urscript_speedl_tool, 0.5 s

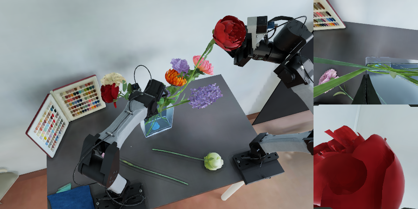R 177 434 521, -98 -15 13, 16 -27 95, 0. L -67 825 527, -20 88 44, 92 0 40, 3. Camera 1001, 0 82 57, 100 0 0

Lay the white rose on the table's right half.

speedl(in_tool([-0.009, 0.018, 0.106, 0.11, -0.41, 0.36]), a=5) # right
rq_move(255) # right
speedl(in_tool([0.000, 0.000, 0.000, 0.00, 0.00, 0.00]), a=5) # left
rq_move(255) # left
